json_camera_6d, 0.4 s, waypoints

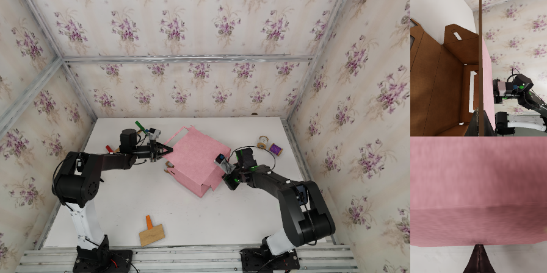R 86 185 923, -48 24 84, 62 -58 52, 0. L -156 62 926, 95 -4 30, 24 -48 -84, 3. Camera 885, 1 -65 -76
{"right": {"position": [0.086, 0.185, 0.923], "rotation": [-0.619, -0.775, -0.128, 0.622, -0.583, 0.523], "gripper": 0.000}, "left": {"position": [-0.156, 0.062, 0.926], "rotation": [-0.176, -0.874, 0.453, 0.245, -0.485, -0.840], "gripper": 0.003}}

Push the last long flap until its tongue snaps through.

{"right": {"position": [0.046, 0.143, 0.928], "rotation": [-0.596, -0.760, -0.258, 0.584, -0.631, 0.511], "gripper": 0.000}, "left": {"position": [-0.151, 0.090, 0.936], "rotation": [-0.166, -0.835, 0.525, 0.266, -0.551, -0.791], "gripper": 0.000}}
